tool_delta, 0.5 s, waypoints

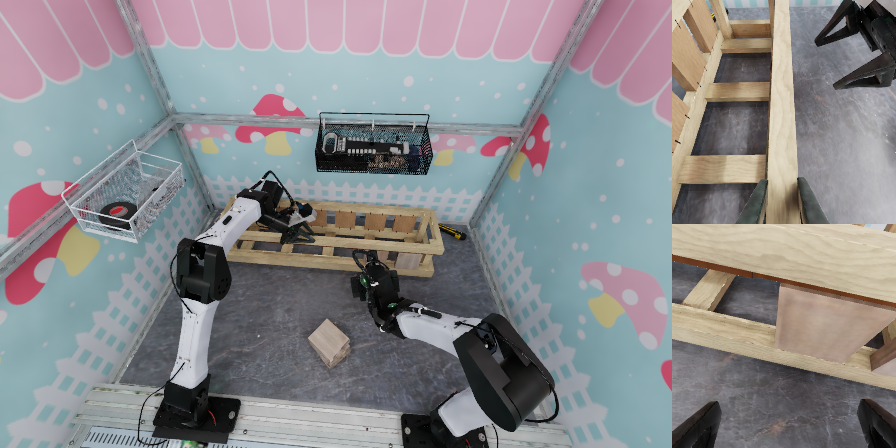R 121 717 473, -3 51 86, 98 -13 11, 93. L -71 649 569, 84 54 -7, -9 1 -100, 19. Camera 824, 1 72 70, 100 -1 0

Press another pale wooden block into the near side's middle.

R462409390527433463501 L500499500500501500481
